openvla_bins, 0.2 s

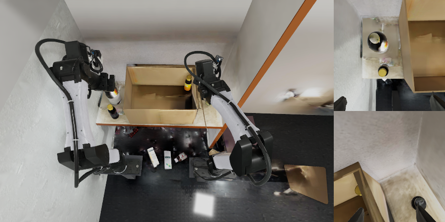R 188 -158 840, 23 -38 90, 90 44 -4, 56. L -266 -108 730, 2 0 100, 100 4 -2, 92. Camera 1269, -1 -46 -89

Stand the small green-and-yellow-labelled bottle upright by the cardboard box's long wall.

157 151 142 139 134 113 157 128 128 128 128 128 128 255
